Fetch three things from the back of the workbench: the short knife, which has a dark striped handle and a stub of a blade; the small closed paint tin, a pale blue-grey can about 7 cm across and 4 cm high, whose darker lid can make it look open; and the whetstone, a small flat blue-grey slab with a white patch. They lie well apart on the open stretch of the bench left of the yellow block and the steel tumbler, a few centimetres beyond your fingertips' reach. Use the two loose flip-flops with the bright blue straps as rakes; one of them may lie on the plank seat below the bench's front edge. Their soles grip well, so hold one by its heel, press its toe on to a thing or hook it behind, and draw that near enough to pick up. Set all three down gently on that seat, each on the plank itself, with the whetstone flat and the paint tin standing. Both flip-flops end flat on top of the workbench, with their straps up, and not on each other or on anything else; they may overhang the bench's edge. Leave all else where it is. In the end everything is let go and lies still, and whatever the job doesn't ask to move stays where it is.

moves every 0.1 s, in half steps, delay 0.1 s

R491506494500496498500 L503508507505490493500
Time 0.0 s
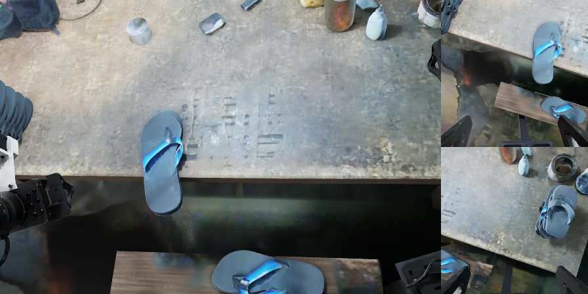C564 R566638345487588546597502525095 L395639299489589545597501523095

R480510488499492496500 L508514514510482488500
R455524467499480494495 L520538522519464473500
R432530451500470492495 L533548529530452461500
R407540430500460490492 L549566534538438448500
R394546423500456488495 L553574543546428439500
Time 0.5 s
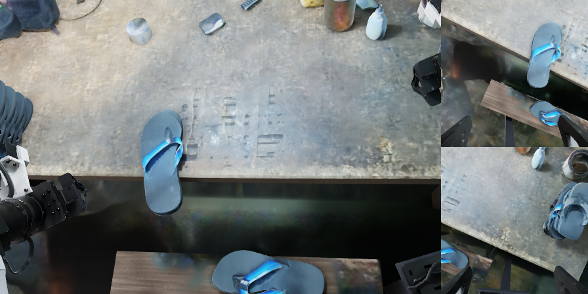C564 R557644339484590541593500537089 L398649300492589546591488539095

R387554420498452487492 L556578549549422436500
R389556422498454487494 L551576554551418434500
R388556424498454489492 L548568558551416432500
R386556426498454489495 L544566557553416433500
R384556425498454491492 L541562554551418434500
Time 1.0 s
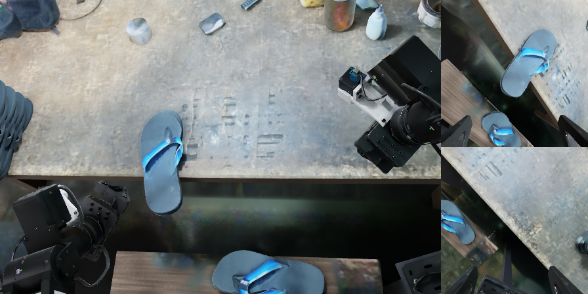C564 R531656320477593528569495572077 L411674302499581559555451568095

R382562427496452489494 L539560552548420438500
R380564424496452489492 L530546548543428445500
R378564424496450489494 L524536543540436453500
R378564422496448489492 L512520535531452467500
R377566420496446491494 L509514526521466477500
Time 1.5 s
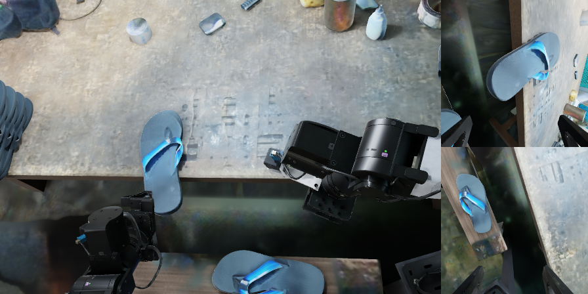C564 R507671302478596514536494593064 L422694305498572570508431572095

R376568422495442493493 L500496522517478487500
R372566423494438497495 L495488517514486492500
R381580431494438497494 L494486511509490498500
R388596434494436497500 L495490507506494499500
R409618444495438495500 L495494505
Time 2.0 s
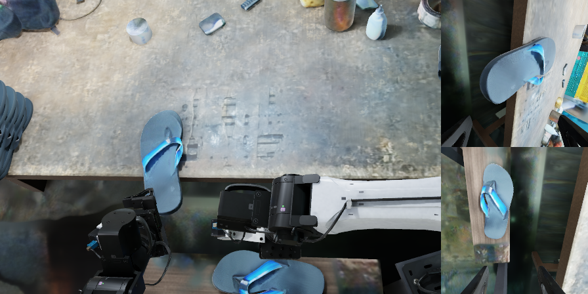C564 R485690288485599504500496600054 L423695307496567574495426567095

R421628453496440497500 L497494504
R442638465496444497500 L497496504
R456644473496448497500
R477640479497454495500
R493632482497460493500
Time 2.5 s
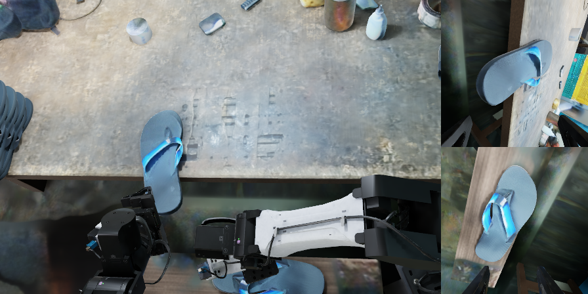C564 R474718282491600499468498595053 L422694308494566575494425566095

R501596484497470493500
R501566484495478495500
R501534486494484497500
R503518486494490497500
R507510487495492495500
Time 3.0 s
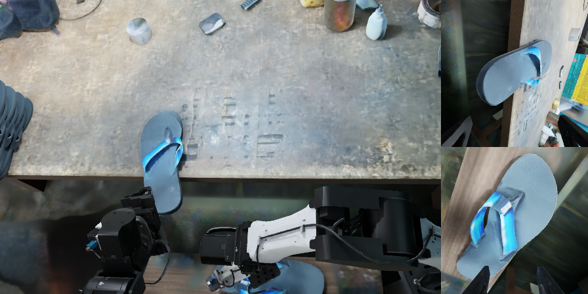C564 R473734281494600498455499589053 L422694308494566575494425566095

R509508485495494495500
R511508486495494493500
R510508488495496493500
R512508488497496493500
R510504492
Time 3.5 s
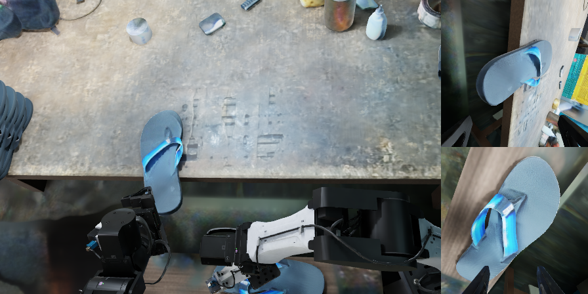C564 R473735280494600497453500588053 L422694308494566575494425566095

R505500495
hold
hold
hold
R496498501
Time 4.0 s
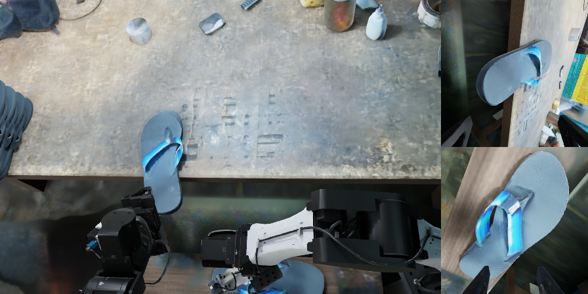C564 R475735279497600496452502588053 L422694308494566575494425566095

hold
hold
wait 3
R500506500 L498506498
R498510500500500502500 L498512498
R494522497 L498528498
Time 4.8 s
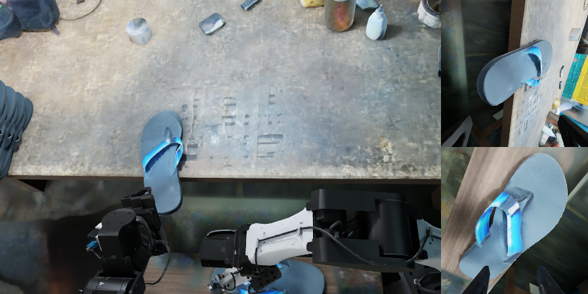C564 R474736279497600496452502588053 L422695308494566575494425566095

R491530494 L496540501
R491544492 L495554503
R490552490 L495558507506502499500
R489554492501500506500 L496544520512502500500
R489554496501500506500 L494526533520502500500
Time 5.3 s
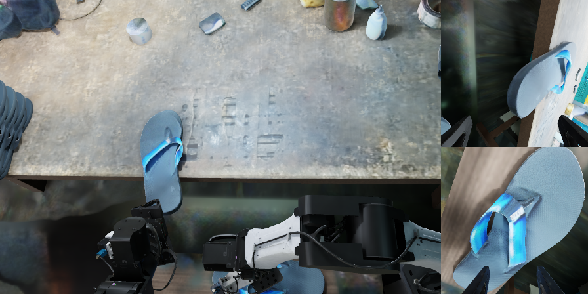C564 R475743278498600496451503587053 L422709304494571570495430571095

R490544498501502506500 L496502552531502500500
R494540499 L494488562535502500500
R494528499 L497480569538502501500
R494522499 L494474572540502502500
R496514499 L496474566538502501500
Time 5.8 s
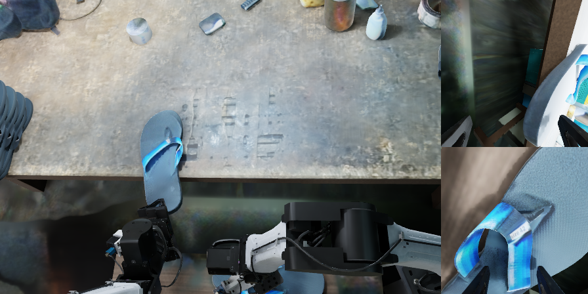C564 R474751277497600496451502587053 L421717309494567574495426567095

R498510500 L494470562536502501500
R500510500 L496466554532502502500
R500510500 L497466546528502501500
R502510500 L497470538522500502500
R504506501 L497478528516500501500
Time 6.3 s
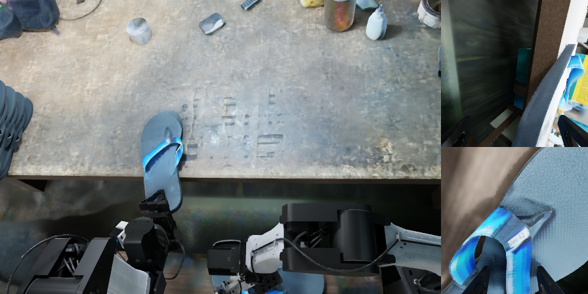C564 R473753277496600496451502587053 L421718315494557582495418557095

R504504501500502500460 L496482522512500500460
R504504501500502500460 L499486516508502500460
R504502499498502498466 L497486514506502501460
R509502496496502497479 L498488512504502501460
R509502496496502497479 L496490509504500501460
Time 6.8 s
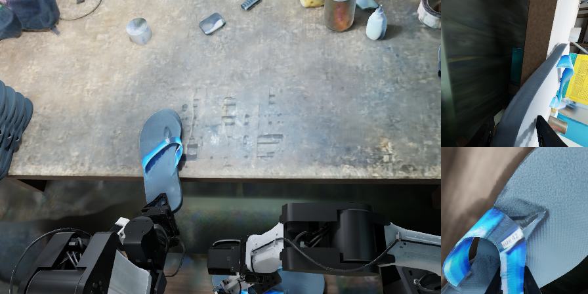C564 R473753278495600497451500587022 L421715318494552585495414552040

R509502496496502497479 L498506500496500501467
R509502496 L497528485484500501473
R507502495 L496534479478500500476
R509502496 L498522479475500501477
R509502496 L496518477471500501479
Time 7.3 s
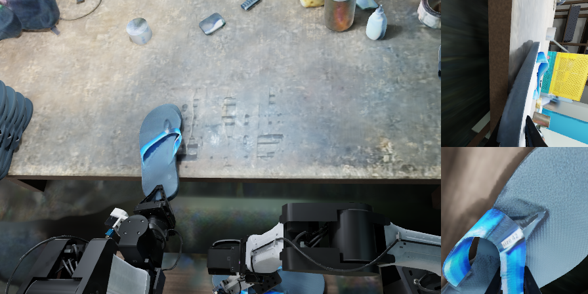C564 R473753278495600496452501587022 L421706322494540592495408540021

R509502498 L497512475467500500480
R507502497 L497516471461500501483
R507502497 L497524463453500501487
R509502498 L496514465455500502488
R507502497 L496494469461500501488
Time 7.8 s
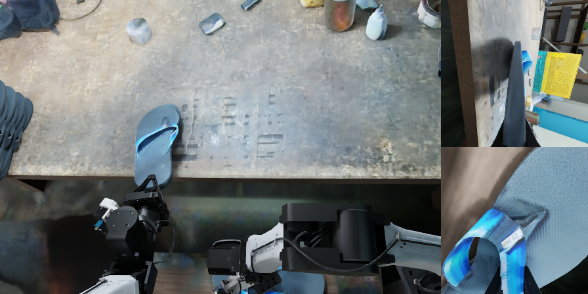C564 R473753278495600496452501588022 L421692324494538592495407538012

R507502497 L496472477465500500490
R507502497 L497450485471502501490
R507502497 L499426496480502500490
R507502497 L511430537490510498490
R507502497 L525440574500518498490
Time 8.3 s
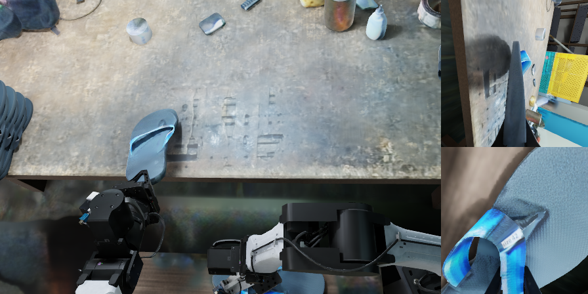C564 R473753278495600496452501588022 L421680324494549587496413549012

R507502497 L540478613509528498490
R507502497 L550500636517536497490
R507500497 L551494640525536495490
R507500497 L550476636534536494490
R507502497 L540470601529530495490
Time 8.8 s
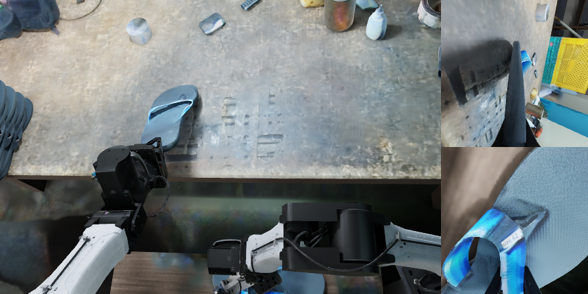C564 R473753278495600496452501588022 L428684345509550586501413550012

R506500499 L531466575527522497490
R506500499 L518458546523516498490
R506500499 L510456532521510498490
R506500499 L506454523518506499490
R506500499 L502456523516504499490
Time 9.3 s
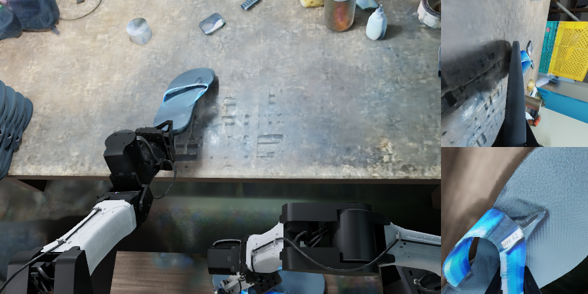C564 R473753278495600496452501588022 L432685354519545587503411545012

R504500499 L500458520516504499490
R506500499 L500458520516504499490
R504500499 L499464518514502501490
R506500499 L500476512510502502490
R504500499 L499490506
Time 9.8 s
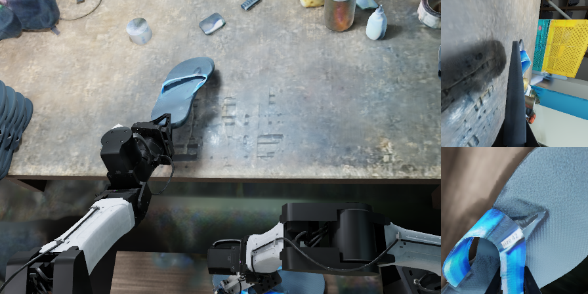C564 R473753278495600496452501588022 L432681356520539590503408539012

R504500499
R506500499 L498504500
R504500499 L500504498
R504500499
R504500499
R504500499
R508494500 L502504513496500499490
R511486498501500496490 L501506527
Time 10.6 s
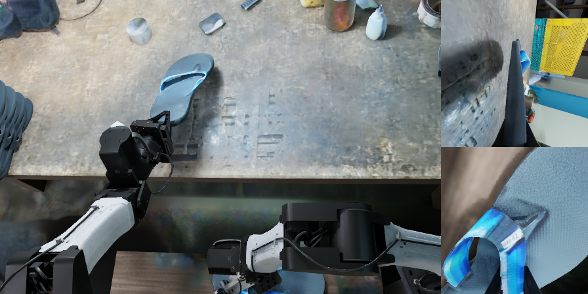C564 R473753278495600496452501588022 L432680357521538590504408538012

R514462499499500494490 L504506564
R518438499500500492490 L505512591492500499490
R516390503503498493490 L509514624490502498490
R494346511508498501490 L510514640488502498490
R468312516510498510490 L514518643486502497490
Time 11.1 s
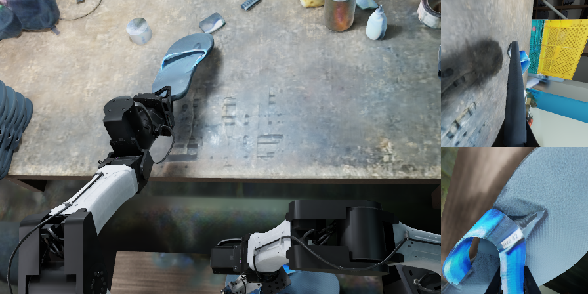C564 R482746275507599490453512588022 L432679376521537591504407537012

R447296521512498521490 L514522639484502497490
R439292521514498523490 L514534621480502498490
R445294522514498523490 L513546606474502497490
R451298533514502523490 L512566567462502499490
R455302542516506523490 L513584539451502499490
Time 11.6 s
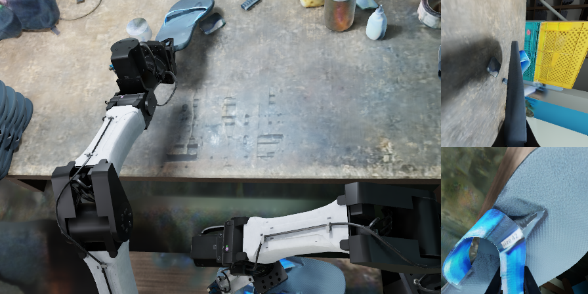C564 R481713275509599489454514588022 L433677407521537590504407537012

R464342591518526526490 L513590507447502500490
R474380638520544526490 L512588492449502501490
R490428681520560524490 L512576482459502500490
R489452697522566524490 L512560482469502500490
R486462695526564525490 L512560480473502501490
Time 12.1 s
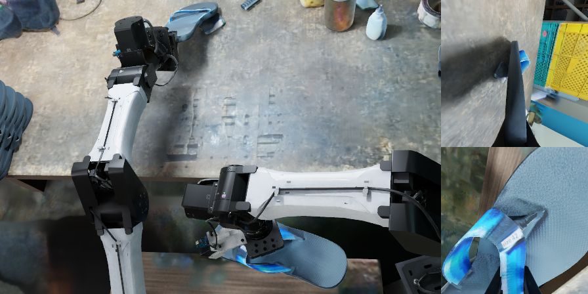C564 R483695291508599487476515596022 L433682414521550584504414551012

R486466693528562524490 L512562478475502501490
R487468697530562522490 L512562478476502499490
R488476705531564520490 L512564478478502500490
R489488708532562516490 L512564478478502500490
R492494706534560515490 L512564478478502500490
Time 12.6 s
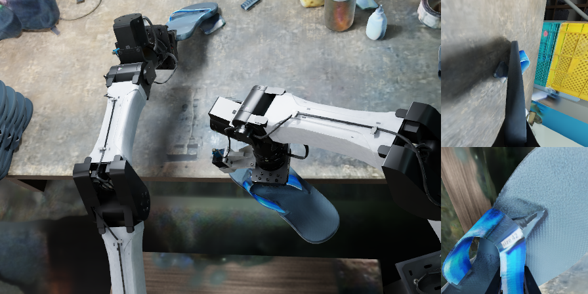C564 R489694321501599486521513597022 L433681415521551583505414552011

R483510674534544515490 L510564478478502500490
R479524643536530513490 L510562478478502500490
R474534607536516513490 L511560476476502499490
R464536585536506513490 L509558473476502499490
R467532575536502513490 L509554465473500501490
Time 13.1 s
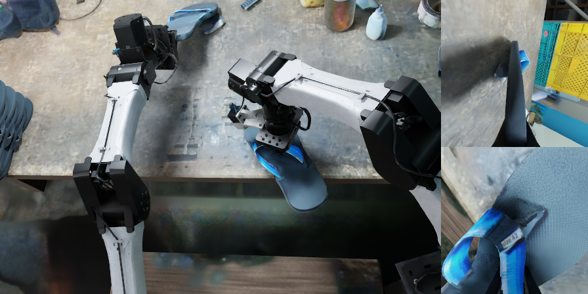C564 R493703340499599486546513588022 L433681415521551583505415552011

R468530573536500513490 L508552457469502500490
R468524573536500513490 L508548445465500502490
R470526572535500511490 L508544434461500501490
R470524572533500510490 L510538425459500502490
R472522572533500508490 L509534420457502502490
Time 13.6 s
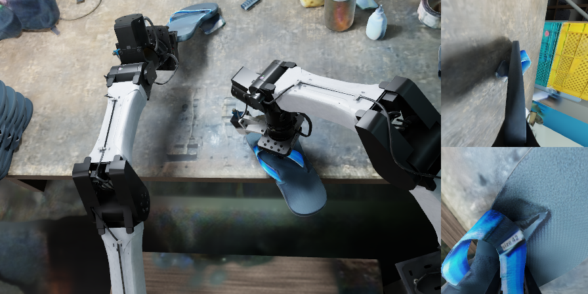C564 R493707339499599486546513588022 L434681413521553582505415553011

R472522572533500508490 L508530416455500502490
R470522572533500508490 L508528416455500502490
R472520572533500510530 L510526416457500502490
R470520572533500510530 L512526415457500502490
R470514572533500510524 L512524415457500502490
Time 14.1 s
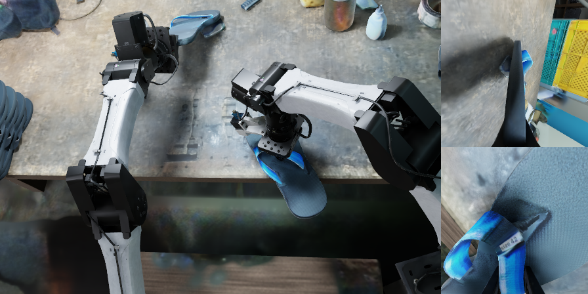C564 R493709339499599487546513588038 L435679408520559578506420559011

R470502572533500508500 L512524415457500502490
R472502574533500508500 L512522415459500502490
R472502574535500509500 L512522413459500502490
R471502576535500509500 L511520408459500502490
R472502574535498509500 L509520408459498502490
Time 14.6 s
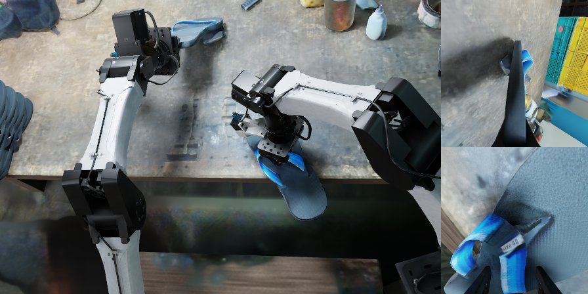C564 R493710339498599486546513588050 L437676402520564574507424564012

R471502576535500509500 L508520406459498502490
R471502576535500509500 L504518403457498502490
R471502576533500508500 L502514403459498500490
R471502576535498509500 L499510400459498500490
R472502574535498509500 L496514412463498501490
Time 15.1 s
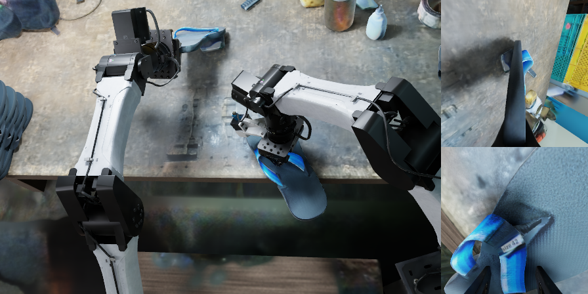C564 R493710339498599486546513588050 L439673396520569570509428569012

R472502574535498509500 L496520424465498502490
R472502574533500508500 L496524436469498500490
R471502576533500508500 L495526440469496500490
R472502574535498509500 L495526440471496501490
R472502574535498509500 L495526440471496501490
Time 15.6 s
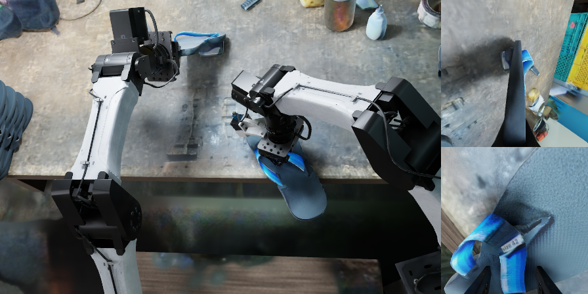C564 R493710339498599486546513588050 L439671393520571567509430571012

R472502574535498509500 L495526442471498501490
R471502576533500508500 L495530450473498501490
R472502574533500508500 L494532458475498501490
R472502574535498509500 L495534464477498502490
R472502574535498509500 L494534468479498502490
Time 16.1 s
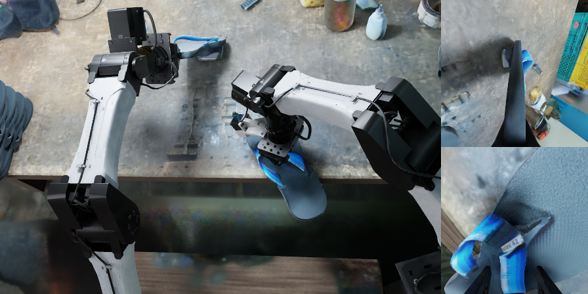C564 R493710339498599486546513588050 L440670390520573565509433573012

R472502574535498509500 L493534470480498500490
R471502576535500509500 L495534471480498500490
R471502576535500509500 L495536471480498500490
R471502576535500509500 L495536473482500501490
R472502574533498508500 L495536473482500501490
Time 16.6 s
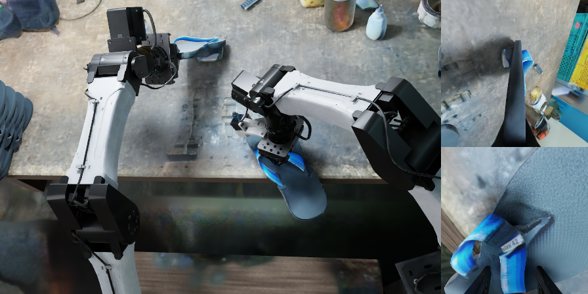C564 R493710339498599486546513588050 L440670389520574565508433574012

R472502574533498508500 L495534473481500503490
R471502576535498509500 L495534473481500503490
R472502574535498509500 L495534475481500503490
R474494572533500508500 L494528454475500501490
R476488571531500506500 L492522433469500502490
R479466569531498506500 L490514415467500504490
R479444567532498504500 L487506398462500505490
R478414571535496507500 L486496391462500505490
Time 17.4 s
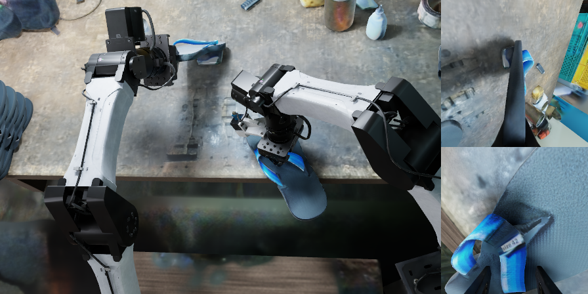C564 R493709339499599486546513588050 L439669386519576562508436576012

R473390576539496507500 L487486396465500504490
R483382560559484511506 L486484400473500503490
R490376541579472513506 L486482402483502503490
R504392511595460512510 L484484399491502502490
R491398506606452518507 L486482404498502502490
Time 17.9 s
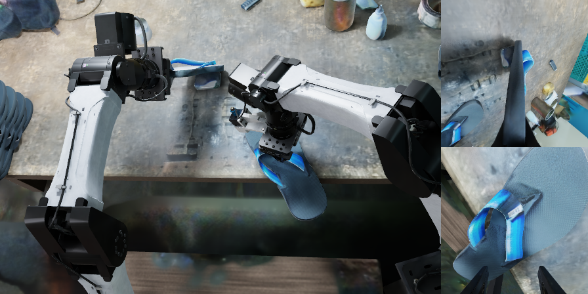C564 R496697336502600496540503592057 L438665371519582553509444583012

R489412504614448522512 L486476424508502501490
R487420506618448522508 L486466444516502501490
R486418501621450525512 L488440498532502502490
R478410498623450529508 L492414543547502501490
R475410491620452535513 L495390580561502499490
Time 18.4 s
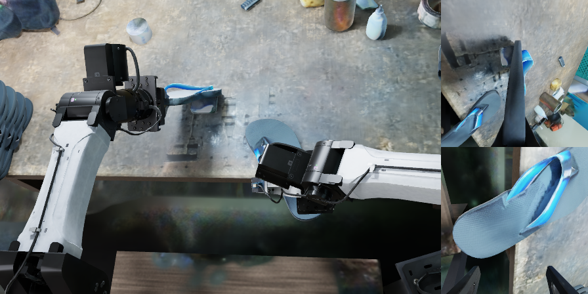C564 R508696316497593537498463593075 L437664355519583553508445583012

R477412481617454538509 L496366605575502500490
R475418479604462540511 L497352615584502499490
R472420478592468542507 L499338626592502499490
R463418491571482544506 L497338622589502501490
R460422497555490543500 L497338611584502499490
